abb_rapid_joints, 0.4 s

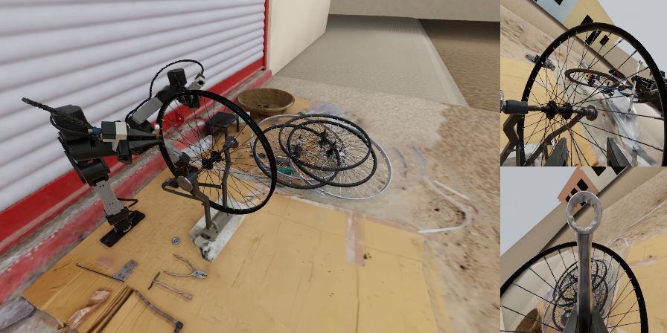R joints -18 95 134 -37 -59 44, 388 -185 583, 76 65 2, 49 -55 -67, 11. L joints 28 50 86 -31 61 -43, 221 160 521, 84 -54 3, -44 -63 64, 33. Camera 837 -520 887, -37 70 -61, 88 47 0
T_ROB_R: MoveAbsJ [-17.8,95.5,134.4,-37.0,-58.5,43.8], vmax, fine, tool0;
T_ROB_R: g_MoveTo 11.2;
T_ROB_L: MoveAbsJ [28.4,50.3,85.7,-31.2,61.4,-43.4], vmax, fine, tool0;
T_ROB_L: g_MoveTo 33.5;

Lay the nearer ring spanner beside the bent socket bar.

T_ROB_R: MoveAbsJ [-19.5,103.0,130.2,-39.8,-49.1,26.4], vmax, fine, tool0;
T_ROB_R: g_MoveTo 0.0;
T_ROB_L: MoveAbsJ [37.5,50.6,71.3,-40.2,50.3,-29.5], vmax, fine, tool0;
T_ROB_L: g_MoveTo 28.4;
